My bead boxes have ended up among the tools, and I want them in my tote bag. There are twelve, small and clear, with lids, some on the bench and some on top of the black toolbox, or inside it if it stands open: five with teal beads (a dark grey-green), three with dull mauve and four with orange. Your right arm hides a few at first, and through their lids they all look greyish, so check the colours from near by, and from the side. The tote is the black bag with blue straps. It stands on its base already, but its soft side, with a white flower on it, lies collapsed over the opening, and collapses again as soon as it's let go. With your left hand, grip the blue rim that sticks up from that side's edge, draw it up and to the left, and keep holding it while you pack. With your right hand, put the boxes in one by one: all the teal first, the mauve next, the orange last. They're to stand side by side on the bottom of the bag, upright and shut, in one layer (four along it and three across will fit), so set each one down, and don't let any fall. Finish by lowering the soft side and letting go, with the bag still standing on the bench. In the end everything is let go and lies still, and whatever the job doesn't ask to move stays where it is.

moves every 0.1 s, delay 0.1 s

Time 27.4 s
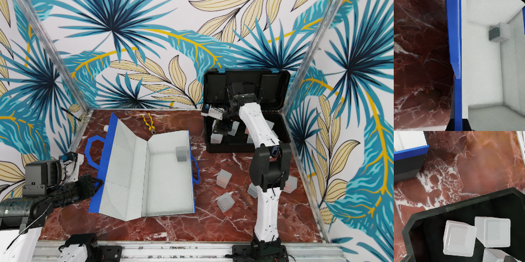C551 R522680401457585531526479594076 L420662324534573560588453507005

R520532519497501508500
R525535522496501509500
R519532518496501507500
R521527520497501508500
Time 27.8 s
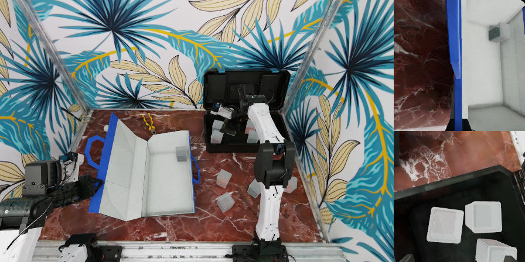C551 R531685406455583532531481593076 L420662324534573560588453507005

R521523521499501509500
R523522523499501509500
R519524517498501508500
R517525514497501508500
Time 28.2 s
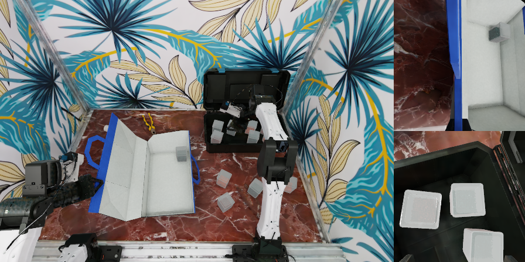C551 R541688412453581535536481591076 L420662324534573560588453507005

R512524511496500508500
R509522512497500508500
R508522509496500507500
R507523505495500507500
